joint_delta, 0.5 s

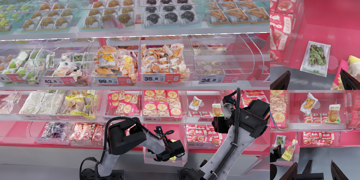R joints -48 46 67 -81 -27 -38, 161 -313 162, 64 -3 -77, -4 -100 0, 55. L joints -74 114 56 -23 -46 -74, 213 -43 -98, 73 9 -68, 10 -100 -3, 87. Camera -240 34 750, 74 5 -67, 2 -100 -6

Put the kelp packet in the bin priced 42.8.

R500500500500500500499 L544559481609542561505
